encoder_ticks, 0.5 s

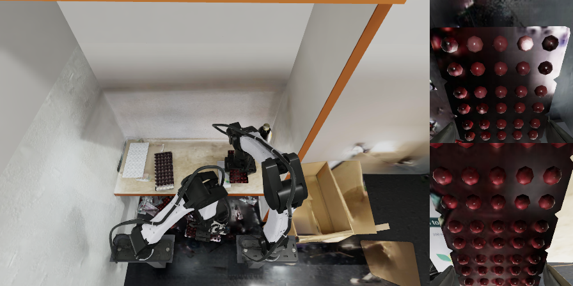R joints 19 103 73 -63 0 19, 291 -128 436, -5 -1 -100, 1 -100 1, 77. L joints -59 144 45 6 0 39, 127 18 153, -2 3 -100, -99 14 2, 77. Camera -159 -25 1310, 57 0 -82, 1 -100 1
2262,3215,2874,1332,2049,2262,77,1373,3686,2561,2122,2052,2492,77

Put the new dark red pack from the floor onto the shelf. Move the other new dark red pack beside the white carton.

2375,3270,2975,1303,2055,2385,67,1357,3473,2495,1984,2053,2377,66
